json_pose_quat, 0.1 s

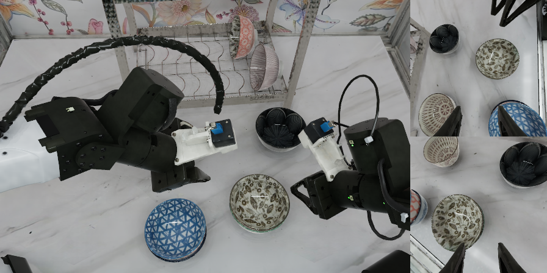R 175 -184 137, 48 42 -77, 49 -86 -16, 39. L 187 0 191, 23 -61 -76, -97 -12 -20, 44. Camera -123 -3 708, 58 -1 -81, -1 -100 0
{"right": {"position": [0.175, -0.184, 0.137], "rotation": [0.157, -0.917, -0.214, -0.297], "gripper": 0.039}, "left": {"position": [0.187, 0.000, 0.191], "rotation": [0.151, 0.681, -0.644, 0.313], "gripper": 0.044}}

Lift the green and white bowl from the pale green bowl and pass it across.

{"right": {"position": [0.185, -0.178, 0.126], "rotation": [0.162, -0.911, -0.232, -0.299], "gripper": 0.038}, "left": {"rotation": [0.151, 0.681, -0.645, 0.313]}}
